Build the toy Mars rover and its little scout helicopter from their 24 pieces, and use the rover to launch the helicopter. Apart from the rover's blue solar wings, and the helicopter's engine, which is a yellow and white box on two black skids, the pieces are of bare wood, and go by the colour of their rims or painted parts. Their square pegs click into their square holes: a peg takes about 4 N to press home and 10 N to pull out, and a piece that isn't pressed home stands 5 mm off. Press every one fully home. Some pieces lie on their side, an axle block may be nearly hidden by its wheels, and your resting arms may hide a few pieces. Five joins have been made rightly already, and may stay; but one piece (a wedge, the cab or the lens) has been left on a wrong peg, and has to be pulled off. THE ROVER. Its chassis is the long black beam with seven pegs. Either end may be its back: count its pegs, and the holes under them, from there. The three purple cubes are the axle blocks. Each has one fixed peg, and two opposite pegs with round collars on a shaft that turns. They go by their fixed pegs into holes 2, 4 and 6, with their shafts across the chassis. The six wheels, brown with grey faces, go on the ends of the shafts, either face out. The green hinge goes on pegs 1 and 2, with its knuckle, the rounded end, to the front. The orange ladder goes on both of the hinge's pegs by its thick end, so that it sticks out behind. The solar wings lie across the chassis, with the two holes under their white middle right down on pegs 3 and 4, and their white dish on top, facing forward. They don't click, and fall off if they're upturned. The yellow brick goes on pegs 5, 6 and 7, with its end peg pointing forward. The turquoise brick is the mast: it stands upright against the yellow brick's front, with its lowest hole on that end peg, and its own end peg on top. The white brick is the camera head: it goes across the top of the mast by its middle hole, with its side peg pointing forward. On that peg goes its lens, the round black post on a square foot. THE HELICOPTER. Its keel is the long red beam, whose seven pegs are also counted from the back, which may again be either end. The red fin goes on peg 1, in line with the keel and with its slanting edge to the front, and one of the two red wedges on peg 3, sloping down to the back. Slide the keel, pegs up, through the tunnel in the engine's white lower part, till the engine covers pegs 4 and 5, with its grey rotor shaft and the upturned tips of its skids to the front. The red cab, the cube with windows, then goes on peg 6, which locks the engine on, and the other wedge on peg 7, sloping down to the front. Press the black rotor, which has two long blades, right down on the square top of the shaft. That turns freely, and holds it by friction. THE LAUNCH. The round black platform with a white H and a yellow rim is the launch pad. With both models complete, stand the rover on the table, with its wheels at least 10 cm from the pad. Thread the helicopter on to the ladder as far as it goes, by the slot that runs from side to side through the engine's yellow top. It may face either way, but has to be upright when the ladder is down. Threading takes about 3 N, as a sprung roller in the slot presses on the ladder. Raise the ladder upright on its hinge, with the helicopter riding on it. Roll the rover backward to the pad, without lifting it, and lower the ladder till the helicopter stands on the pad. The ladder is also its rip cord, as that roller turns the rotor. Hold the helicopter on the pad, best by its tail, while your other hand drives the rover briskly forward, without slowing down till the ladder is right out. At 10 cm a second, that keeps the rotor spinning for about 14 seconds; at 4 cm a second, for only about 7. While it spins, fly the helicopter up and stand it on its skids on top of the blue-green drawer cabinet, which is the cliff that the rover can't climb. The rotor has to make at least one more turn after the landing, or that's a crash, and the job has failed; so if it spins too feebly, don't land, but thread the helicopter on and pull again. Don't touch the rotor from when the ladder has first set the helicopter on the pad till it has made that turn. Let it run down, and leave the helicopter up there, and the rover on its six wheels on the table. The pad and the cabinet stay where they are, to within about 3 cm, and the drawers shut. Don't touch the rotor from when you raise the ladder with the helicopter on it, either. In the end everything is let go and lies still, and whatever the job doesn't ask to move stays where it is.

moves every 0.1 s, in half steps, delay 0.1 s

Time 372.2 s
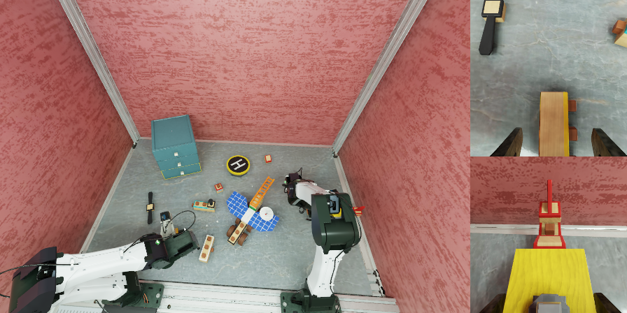C551 R602707349588548500499502400074 L442709322484577562597500525061

hold
R486484501
R470470501
R461456500
R454448503
R459436499494488502500
R466426494487474505500
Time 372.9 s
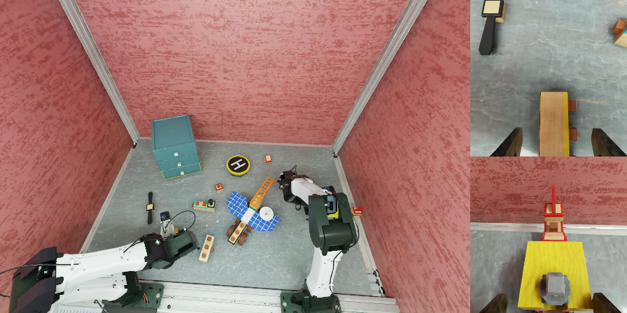C551 R596701350588548502501502400074 L442709322484577562597500525061

R460422496482464509500
R449428502476456509500
R433450509469450508500
R422464515466448507500
R417470519469450508500
